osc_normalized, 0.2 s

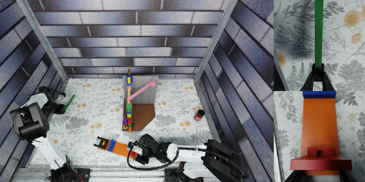R 115 -51 14, 17 58 -80, 96 -27 1, 66. L 378 469 42, 20 -3 -98, -19 -98 -1, 17. Camera -122 -53 875, 64 0 -77, 0 -100 0

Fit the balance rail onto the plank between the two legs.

[0.003, -0.005, 0.000, 0.000, 0.000, 0.000, 0.47, -0.096, -0.155, 0.010, -0.016, 0.021, -0.296, 1.00]
